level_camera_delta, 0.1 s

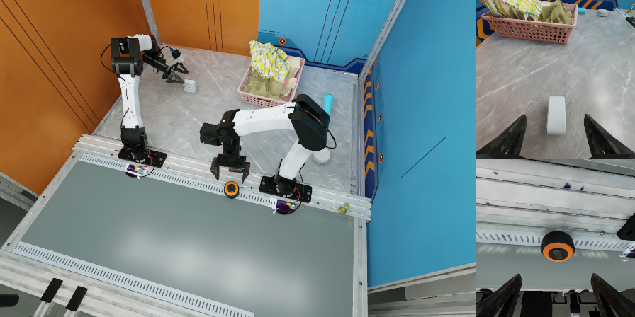R -31 813 434, -4 94 -34, 99 -1 -13, 89. L -266 806 993, 85 51 -13, -14 -3 -99, 74. Camera 888, 0 84 54, 100 0 0

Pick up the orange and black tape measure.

R496511505500499503501 L500500500500500500501
